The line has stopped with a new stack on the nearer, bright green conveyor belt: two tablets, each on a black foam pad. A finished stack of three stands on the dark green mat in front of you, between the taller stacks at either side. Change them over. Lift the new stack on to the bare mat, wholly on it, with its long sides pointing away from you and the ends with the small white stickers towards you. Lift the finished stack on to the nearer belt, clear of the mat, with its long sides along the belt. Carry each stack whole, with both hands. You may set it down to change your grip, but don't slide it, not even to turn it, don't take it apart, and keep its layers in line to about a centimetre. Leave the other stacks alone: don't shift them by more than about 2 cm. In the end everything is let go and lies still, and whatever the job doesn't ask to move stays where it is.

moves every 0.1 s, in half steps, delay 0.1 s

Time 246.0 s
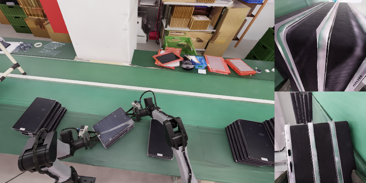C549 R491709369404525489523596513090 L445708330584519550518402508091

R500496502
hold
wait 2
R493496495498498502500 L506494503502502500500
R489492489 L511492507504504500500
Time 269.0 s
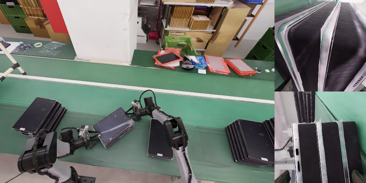C549 R490707368403523488521597515090 L445708330585521549517402512084

R450480438492476513500 L495486529528500513495
R450476438493476513500 L495484529528502513495
R448474436494474515500 L495482529530502513495
R448472436496474515500 L495480529530502513495
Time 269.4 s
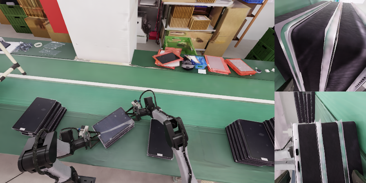C549 R490707368403523488521597515090 L445708330585521549517402512081

R448472436496474515500 L495480529530502513495
R448470436496474515500 L495480529530502513508
R448472436496474515500 L495480529530502513500
R448470436496474515500 L495480529530502513500
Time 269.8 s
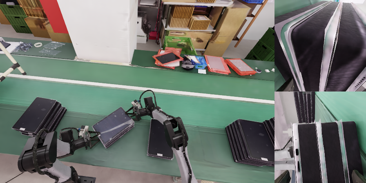C549 R490707368403523488521597515090 L445708330585521549517402512081

R448470438496474515500 L495480529530502513500
R448472436496474515500 L495480529530502513500
R448472436496474515500 L495480529530502513500
R448472436496474515500 L495480529530502513500
R454448439498472520500 L499454524541510505500
R459424441501470524500 L502428520552518500500
R461422440501470524500 L502424520552518500500
R461418440499470524500 L503420522550516500500
R463412442499470524500 L503418522550516500500
R463406442499472524500 L503416522548516498500
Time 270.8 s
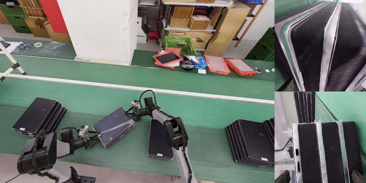C549 R490707368403523488521597515091 L445707330585521549518402511081

R461402442499472524500 L502416520548518498500
R461396442501470524500 L504418518546518498500
R461394442503470524500 L504418518544518499500
R461390442505470526500 L504420518546518498500
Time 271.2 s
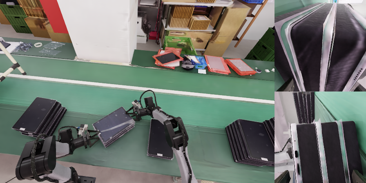C549 R491707368403523488522597512091 L445705331584520550518402510081

R459388446505472528500 L504424518546518498500
R457386447507472527500 L504426518546518498500
R457386447507470527500 L504428518546518498500
R457386447509470527500 L504430518546518498500
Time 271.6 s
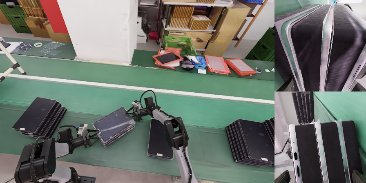C549 R491707368404524488523597510091 L445703331584520550518402509081

R457386447510470529500 L504432518546518498500
R456386449512472529500 L504432518544518499500
R456386449512472529500 L504432518544518499500
R456386449512472529500 L504432518544518499500
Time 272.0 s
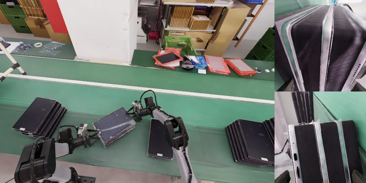C549 R491707368404524488523597509091 L445703331585520549518402509080

R456386449512470529500 L504434516546518498500
R456386449512470529500 L504434516546516498500
R455386447512470529500 L504434516546516498500
R456386449512472531500 L504434516546518498500
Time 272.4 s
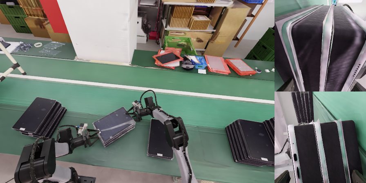C549 R492707368404525488524597509091 L445703331585520550518402509080

R456386449512472531500 L504434514544518499500
R456386449512470531500 L506436513544518499500
R455386447514470531500 L506436513544518499500
R455386447514470531500 L504436514544516499500
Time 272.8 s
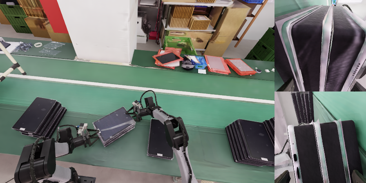C549 R492707368404524488523597509091 L445703331585520549518402509080

R455386447514470531500 L502442518546514500500
R455386447514470529500 L499450522549514502500
R455386447514470531500 L499452524549514504500
R453386447514470529500 L502458518545514503500
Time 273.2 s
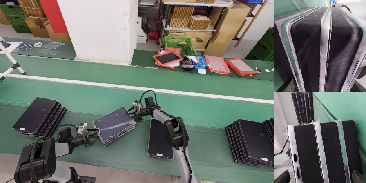C549 R492707368404524488523597509091 L444703332584519550519402506080

R453386447512470529500 L503458512544516501500
R453386447512470529500 L505462509544516501500
R453388447512470529500 L509466505542518499500
R453386447512470529500 L510464501542518499500
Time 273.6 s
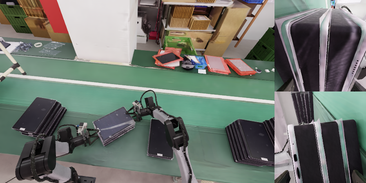C549 R492707368404524488523597509091 L444704333584519551519402505080

R453386447512470531500 L510462501542518499500
R453388447512470531500 L512458501542520499500
R453388447514470531500 L512456501540520497500
R453388447514470531500 L510454501540520497500
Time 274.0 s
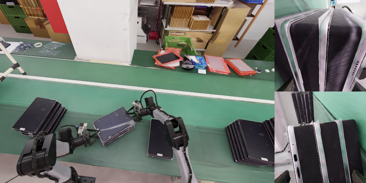C549 R492707368404524488523597508091 L444705333584519551520402504080

R453388447514470531500 L510454501540520497500
R453388447514470531500 L510454501540520497500
R453388447514470531500 L510454501540520497500
R453388447514470531500 L510452501538518495500
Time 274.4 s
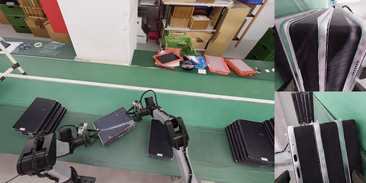C549 R492706368404524488523597508091 L444705333584519551520402503080

R453388447514470531500 L510452501538518495500
R453388447514470531500 L510452501538518495500
R453390445514470531500 L510452501538520495500
R453390445514468529500 L512452501536520496500
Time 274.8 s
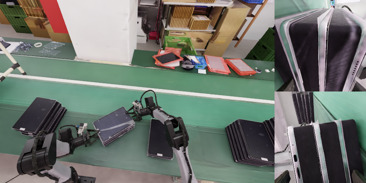C549 R492706368404524488523597508091 L444705333584519551520402503080

R453390445514468529500 L512452501536520496500
R453390445514470529500 L512452499536520496500
R453392447512470531500 L510452501536520496500
R453392447512470531500 L512452501536520496500
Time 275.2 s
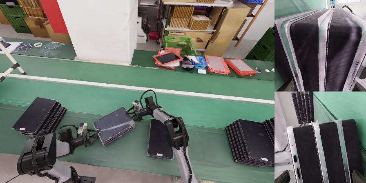C549 R492706368404524488523597509091 L444705333584519551520402503080

R453392447514470531500 L512452501536520496500
R453392445514470531500 L510452501536518496500
R453392445514470531500 L510452501536518496500
R456404449511472527500 L510458503530518494500
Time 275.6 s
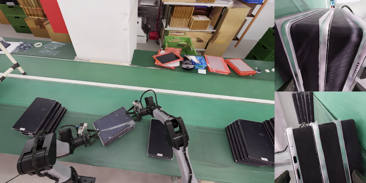C549 R492706368404524488523597508091 L444705333584519551520402503080

R458414453511474525500 L509464507524518495500
R456416453511474523500 L507470511522516495500
R456416453509474523500 L506472515522516497500
R456420455509476523500 L504478518524514497500
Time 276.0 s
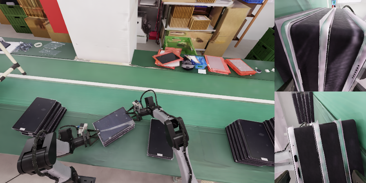C549 R492706368404525488524597508091 L444707333584520550519402507080

R456420455509476523500 L504478518524512499500
R457420457511476523500 L504474518526512501500
R457424457511476523500 L502472520532510502500
R457428457509476523500 L503472522535510506500
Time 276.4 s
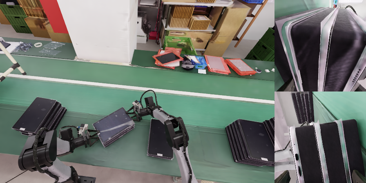C549 R492706368404525488524597507091 L444708333585520549518402509080

R457430457509476521500 L503476522533510506507
R457434457509478521500 L501478522533508506500
R457436457509478521500 L503476522533508506506
R457440457506478519500 L502474520531508506500
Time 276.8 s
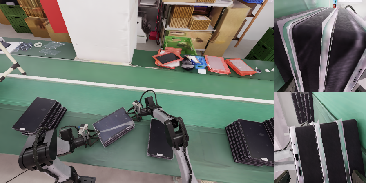C549 R492706368404525488524597507091 L444708333585519549517402509078

R459442457506478519500 L504472520531508506505
R459446457506478519500 L504472520531508506500
R459446457506478519500 L504472520531508506500
R457446457506478519500 L504472520531508506500
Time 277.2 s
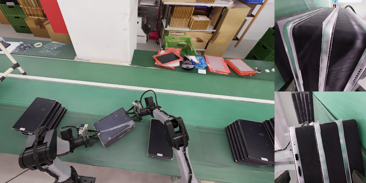C549 R492706368404525488524597507091 L444708333585519549517402509077

R459446457506478519500 L504472520531508506500
R459446457506478519500 L504472520531508506500
R459446457506478519500 L504472520531508506500
R457446457506478519500 L504472520531508506500
R459446457506478519500 L504472520531508506500
R459446457506478519500 L504472520531508506500
R456422453509476521500 L507450511534514498500
R454398449511472525500 L510430501539520489500
R454394449509472525500 L510420501541522489500
R454390449507474525500 L510410501543524489500
R454386449507474525500 L510408501545524489500
R454380449509474525500 L510408503543524489500
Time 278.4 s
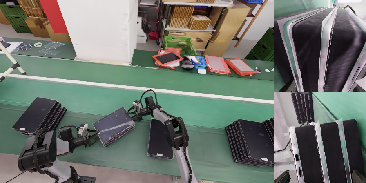C549 R492706368404525488524597507091 L444706332585519549517402509075

R453376447511474527500 L510410503543524489500
R453376447511472527500 L510410503543524489500
R454378449511472527500 L510412503543524489500
R454384449511472527500 L510416503543526489500
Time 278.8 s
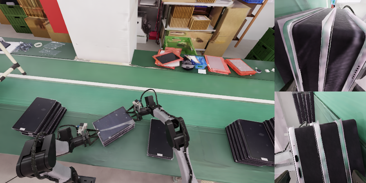C549 R492703368404525488524597507091 L444704333585519549517402508075

R454388449511472527500 L510420503543526489500
R454388449511472527500 L510422503543526489500
R454386449511472527500 L510422503545524491500
R452386451512472529500 L510422503545524491500
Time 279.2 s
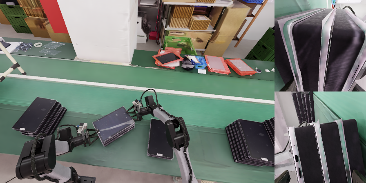C549 R492703367404526487525597506091 L444704333585519549517402509075

R452386451514474529500 L510422503547524490500
R452388451514474529500 L510422503545524491500
R452388451514474529500 L510424503545524491500
R454388449514472529500 L510424503545524491500
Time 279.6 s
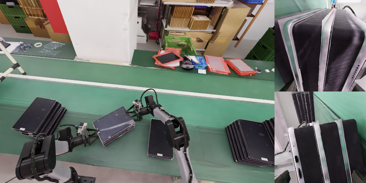C549 R492703368404526488525597505091 L443703333585519549517402508075

R454390449514472529500 L510424503545524491500
R454390449514472529500 L510426503545524489500
R455394445512472529500 L515420506541524491500
R458398439510472529500 L517414508539522491500
R469392441508474529500 L521408520544522497500
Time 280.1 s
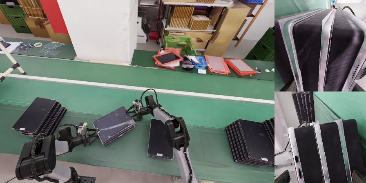C549 R492703367404526488525597506091 L443702333585519550516402509075

R477384446507476527500 L522404532549522502500
R479374458510478529500 L527408541549524502500
R478364466516480530500 L526412547547524502500
R476364471518480530500 L526424547538522501500
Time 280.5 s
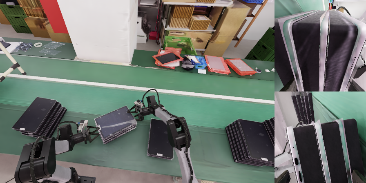C549 R496703368404526490526597503091 L445698336587517547516401505074

R473364473520482530500 L526438545530522500500
R471368473520482530500 L525448541526520499500
R468370472522482530500 L524456535522520497500
R464370472521480528500 L523458527520518498500
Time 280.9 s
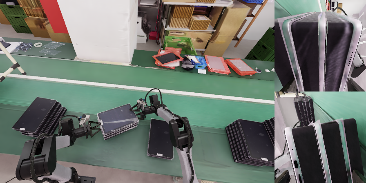C549 R499701370404527495526596501091 L447694341589516544517401501074

R462370472523478527500 L523456525522518497500
R463368474528478529500 L523456525524518499500
R460366473528478529500 L523458521526516499500
R456366469528476529500 L520460516526516499500
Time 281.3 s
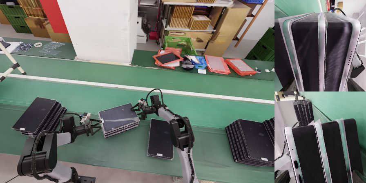C549 R500702372404527497527596499091 L448693344589516542516401503074

R455366465528474529500 L519462510526514499500
R455366465528474529500 L519462510526514499500
R455366465528474529500 L519462510526514499500
R455366465528474529500 L519462510526514499500
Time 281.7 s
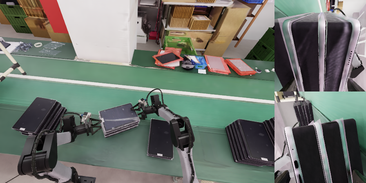C549 R501702372404528497528596498091 L448693344590516542516401503074

R455366465530474531500 L519462510528514499500
R454366465530474531500 L519462510528514499500
R454364465530474531500 L519462510528514501500
R455366465530474531500 L519462510528514501500
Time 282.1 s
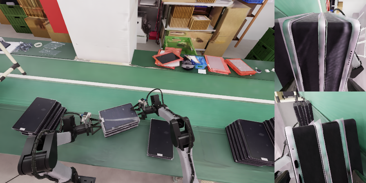C549 R501702372404528497528596498091 L448693345589516542515401504074

R455366463530474529500 L519464510528514501500
R455366463530474531500 L519464508528514501500
R455366463528474529500 L519464508528514501500
R500500500500500500500 L500500500500500500500
hold
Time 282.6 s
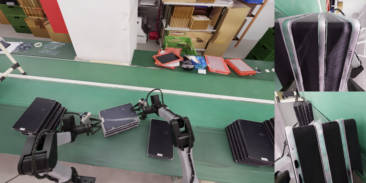C549 R501702372404528498528596498091 L448693345590516542515401504074

R498496500
R497486506509498507500 L501492506508500501500
R497478512515496508500 L499490508512500503500
R498476514517496510500 L499488510514500502500
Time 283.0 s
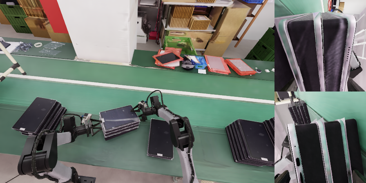C549 R501705370405531496531594491091 L448694344590517541514401509074

R498478514515496510500 L499490508512500503500
R500480516515498510500 L499490508512500503500
R500482516515498510500 L499492506510500503500
R500484516515498510500 L498494504506500501500
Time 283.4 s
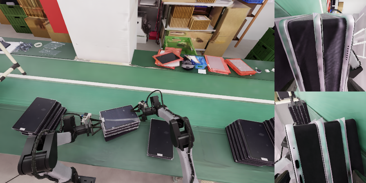C549 R501705370405531496531595492091 L448693344590516541515401506074

R502484516515498510500 L500496502
R502486518515498510500
R502488518515498510500
R504490518515498510500
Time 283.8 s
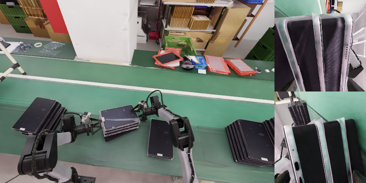C549 R501705370405531496531595492091 L448693345590515542515401504074

R504490518515498510500
R495488509514494512500 L502504498502502500500
R488486499510490515500 L504508498
R481482494510488517500 L505518491502504500500
R476476489508486517500 L506528485500506498500
R476474489508486517500 L506532481500506498500
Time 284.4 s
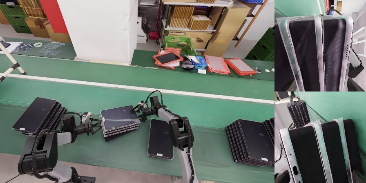C549 R501706369405531496532594492091 L448693344590515542515401502074

R476474487506486517500 L506532481500506498500
R476476489506488517500 L504528481502506498500
R479480490506488517500 L502528484504506498500
R479482490506488515500 L502528482502506496500
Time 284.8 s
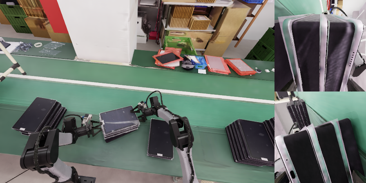C549 R500706369405531495532594491091 L449698343590515541516401501074

R479484490506488515500 L502528482502506496500
R479484490506488515500 L502520484500504496500
R479486490506490513500 L500516486500504496500
R481488490504490514500 L500514486499504494500
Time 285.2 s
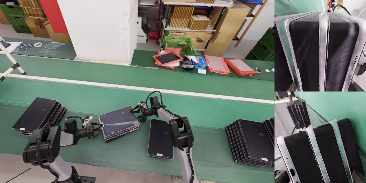C549 R500706369405531495532594491091 L449702341591515540516401500074

R481490490504490514500 L500516486499504494500
R481492490504490514500 L500516484497504494514
R481494490503490512500 L500512486497504494500
R481494490503490512500 L500512486495502495493
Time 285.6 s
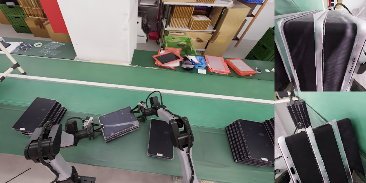C549 R500706369405531495531595491091 L449704340591514539515401500088

R483494492503490512500 L501510488497502494490
R483494492503490512500 L501506490498502496491
R483494492503492512500 L499502492
R483494492503492512500 L499500492498502496500
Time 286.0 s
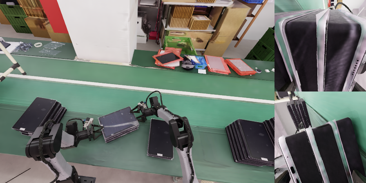C549 R500706369405531495531595491091 L449705340591514539515401500076

R483494492503492512500 L499502492496502497500
R483494492503490512500 L499502492498502496500
R483494492503490512500 L499502492498502496500
R483494492503492512500 L499500494
R483494492503492512500 L499502494
R483494492503492512500 L499502494
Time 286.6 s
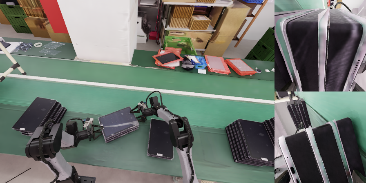C549 R500706369405531495531595491091 L449705339591513539515401499075

R483494492503492512500 L500502496
R483494492503492512500
R485494494503492512500
R485494494505492511500
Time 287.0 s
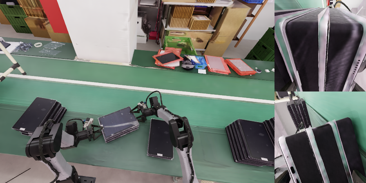C549 R500706369405531495531595491091 L449705339592512538514401499075

R492502499505494509500 L496502502494498499504
R500512504505498505500 L495502507492498499500
R509522511504502502500 L491504509492496501507
R518534518504506498500 L490504513492494501500
R523538521503506496500 L488500514494494503506
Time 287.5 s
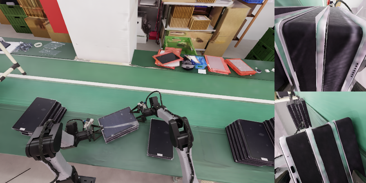C549 R500706368405531494531595491091 L449705339592512537513401501082

R525542525503508494500 L486496514497492504500
R521538522503508496500 L481500510493492505500
R519534520503506496500 L479504507491490505500
R521538524503508494500 L476510503489488507505
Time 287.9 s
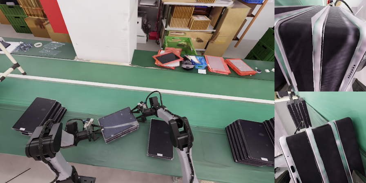C549 R500706368405531494531595492091 L449705339592512536512401502087

R525542525503510494500 L474514501487488508500
R523540523503508494500 L476526501483486510500
R519536522503506496500 L474538499479486511500
R523540525503508494500 L478550499475484513500
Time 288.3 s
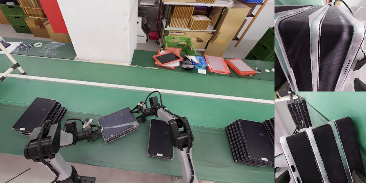C549 R500706368405531494531595492091 L448704338593511536511401502093

R525544527503510492500 L478564499469482514500
R523540525503508494500 L482568504474484519500
R519536522503508496500 L483572508477482523500
R521540524503508494500 L485568510476482521500
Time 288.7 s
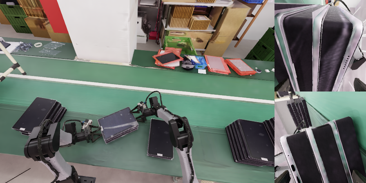C549 R500706368405530494531595492091 L447706337593510536509400504093

R523542525503510492500 L485566512472480519500
R519538520501508494500 L489566511470480520500
R512534515502504498500 L495564509470480520500
R503530508500502500500 L497562510472482521500
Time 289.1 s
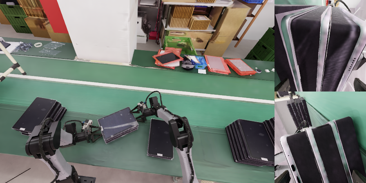C549 R500706368405530494531595492091 L447707337593509536509400504093

R498526500498500502500 L497560512475482523500
R496524498498498502500 L496560515477480523500
R491524493496496502500 L498558514479482523500
R489522489497494504500 L498556514481484522500
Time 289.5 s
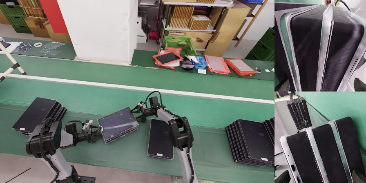C549 R500706368405530494531595492091 L447707337593509536508400504093

R484520484495494505500 L500556514481484522500
R482520482493492507500 L502554514483486522500
R479518478493490507500 L504550514486488520495
R475518473491490509500 L506546513488490520495
